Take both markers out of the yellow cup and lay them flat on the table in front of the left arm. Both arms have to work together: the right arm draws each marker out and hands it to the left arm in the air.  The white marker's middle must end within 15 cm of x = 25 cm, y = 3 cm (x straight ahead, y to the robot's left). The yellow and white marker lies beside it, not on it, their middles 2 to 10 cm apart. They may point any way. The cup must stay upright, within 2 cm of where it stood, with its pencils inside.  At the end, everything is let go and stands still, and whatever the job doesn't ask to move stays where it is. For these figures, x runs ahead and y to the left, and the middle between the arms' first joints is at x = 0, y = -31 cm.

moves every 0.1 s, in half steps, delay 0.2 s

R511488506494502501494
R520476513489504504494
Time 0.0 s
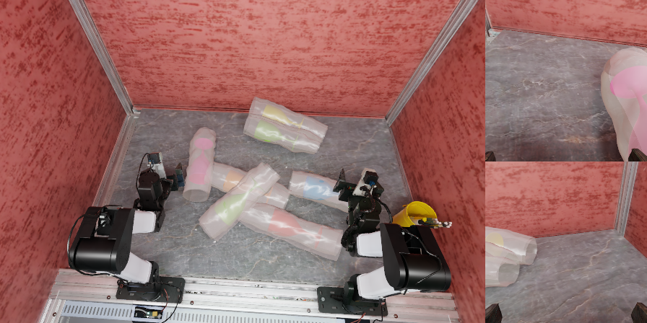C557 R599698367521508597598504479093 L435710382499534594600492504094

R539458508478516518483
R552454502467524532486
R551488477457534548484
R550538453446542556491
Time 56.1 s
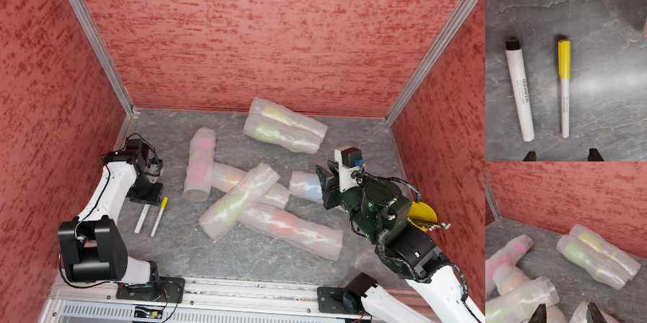C557 R552640340465526590593500537030 L429709344500600500598500480038

done
